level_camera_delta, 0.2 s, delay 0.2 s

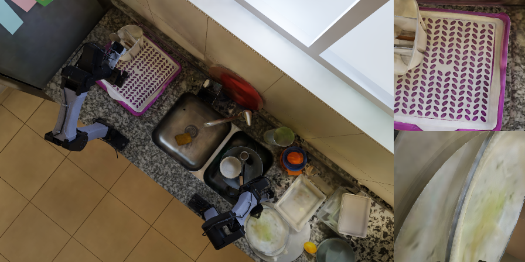R 287 1280 -310, 39 60 -70, 32 -80 -50, 28. L -309 1014 322, 29 87 39, 81 -1 -59, 92. Camera 1473, 0 100 7, 100 0 0

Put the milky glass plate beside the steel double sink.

R504499502501499498501 L500500500
